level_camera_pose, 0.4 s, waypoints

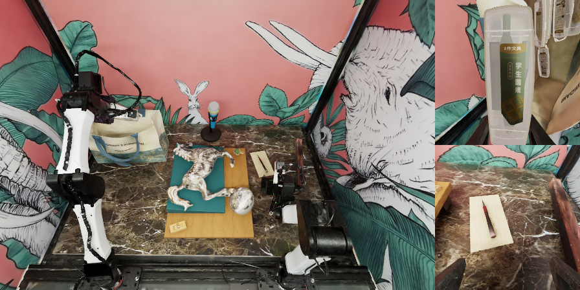R 262 831 504, 8 46 88, 100 -8 -5, 93. L -424 591 656, -15 76 63, -12 62 -77, 40. Camera 900, 0 77 64, 100 -1 0
R566708376508546588600492495093 L394648414485576563488562423040

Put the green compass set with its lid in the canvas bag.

L386657422483575563481560423000
